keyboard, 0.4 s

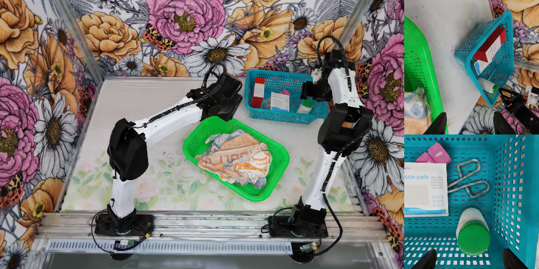R 457 748 670, 5 95 32, 99 0 -16, 68. L 119 666 568, 46 68 58, 42 -74 53, 47. Camera 888, 0 84 55, 100 0 0

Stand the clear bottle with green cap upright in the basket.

R> a9 r33 s37 i1
